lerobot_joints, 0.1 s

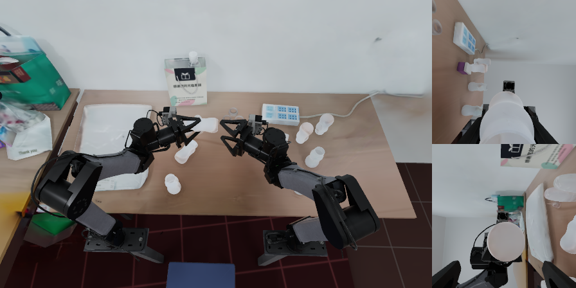R joints 24 80 30 48 -34 88, 319 -61 229, 54 84 -3, -2 -3 -100, 91. L joints -25 92 39 53 38 -91, 345 33 223, 44 -89 -4, 4 -2 100, 50. Camera -134 -46 914, 51 1 -86, 2 -100 -1
{"right_j1.pos": 23.6, "right_j2.pos": 80.3, "right_j3.pos": 29.8, "right_j4.pos": 48.4, "right_j5.pos": -33.9, "right_j6.pos": 87.7, "right_grip.pos": 99, "left_j1.pos": -25.4, "left_j2.pos": 92.3, "left_j3.pos": 38.5, "left_j4.pos": 52.6, "left_j5.pos": 37.9, "left_j6.pos": -91.1, "left_grip.pos": 54}

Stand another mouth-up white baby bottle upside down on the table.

{"right_j1.pos": 23.6, "right_j2.pos": 80.5, "right_j3.pos": 29.4, "right_j4.pos": 49.7, "right_j5.pos": -33.9, "right_j6.pos": 88.9, "right_grip.pos": 100, "left_j1.pos": -25.1, "left_j2.pos": 92.2, "left_j3.pos": 38.8, "left_j4.pos": 53.1, "left_j5.pos": 38.0, "left_j6.pos": -90.8, "left_grip.pos": 48}
